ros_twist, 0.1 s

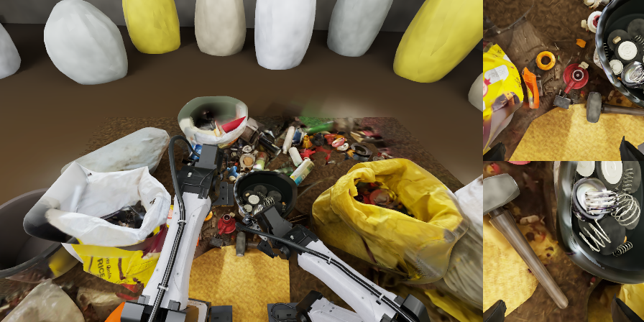R 240 -76 139, 56 -4 -83, 69 -52 49, 80. L 289 126 287, 46 -1 -89, 1 -100 1, 89. Camera -99 65 849, 70 -5 -71, -4 -100 3

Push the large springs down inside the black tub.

finished: true
